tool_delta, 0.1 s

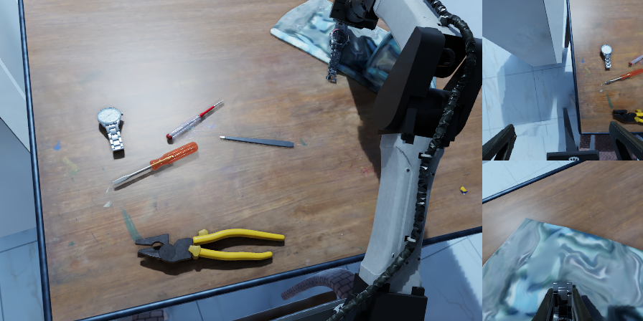R 329 512 664, 14 74 66, 98 1 -21, 19. L -294 258 136, -12 88 46, 97 0 25, 93. Camera 568, 14 88 45, 99 -15 0

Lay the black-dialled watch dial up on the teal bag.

R504513519498503500481 L500500500500500500501
